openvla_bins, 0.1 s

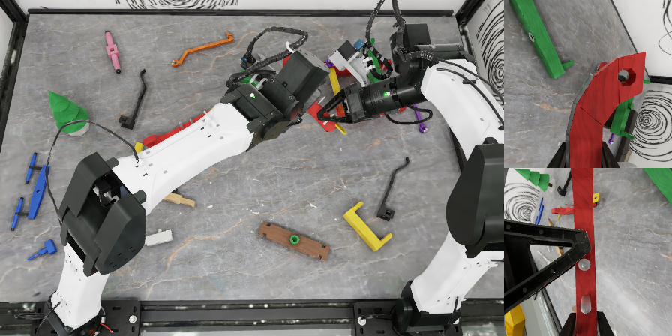R 139 -103 786, -82 21 53, 52 -13 85, 16. L 92 -143 796, 32 -31 89, 61 -66 -45, 26. Camera 853, 2 -36 -93

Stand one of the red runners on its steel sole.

128 128 128 128 128 128 13 128 128 128 128 128 128 48
